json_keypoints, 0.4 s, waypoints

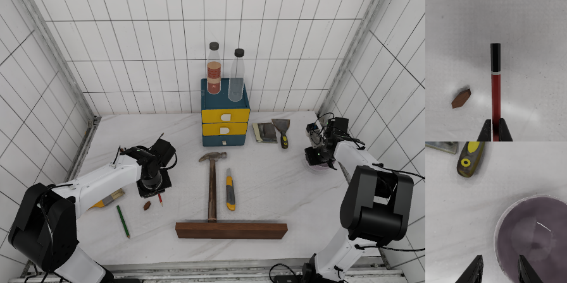R 422 -411 90, 49 -5 -87, 15 -98 14, 36. L 295 174 80, 20 7 -98, 37 -93 1, 6. Camera -93 -14 805, 64 -1 -77, -2 -100 0
{"right": {"points": [363.1, -405.7, 194.0, 417.5, -384.0, 85.6, 426.2, -438.9, 93.5]}, "left": {"points": [270.9, 165.4, 197.1, 300.0, 161.5, 80.0, 290.5, 185.8, 79.8]}}

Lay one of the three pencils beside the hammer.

{"right": {"points": [363.1, -405.7, 193.9, 417.4, -383.8, 85.5, 426.2, -439.0, 93.4]}, "left": {"points": [306.8, 44.0, 169.9, 331.2, 35.3, 52.3, 330.5, 55.3, 52.4]}}
